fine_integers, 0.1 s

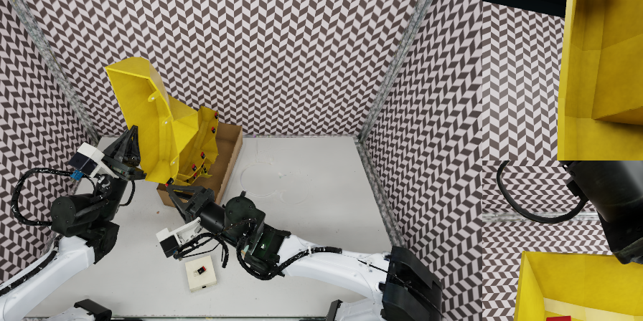R 225 93 348, 53 85 8, -5 -6 100, 28. L 296 166 471, 65 -39 65, -45 -89 -9, 3. Camera -117 -60 870, 64 1 -77, 0 -100 0
22538,9319,34791,5135,18267,19663,2752,29608,16641,47113,11028,-3809,24981,285

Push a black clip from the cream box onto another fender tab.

21654,8116,31179,6660,20021,17876,2760,29607,16641,47113,11019,-3835,24972,0
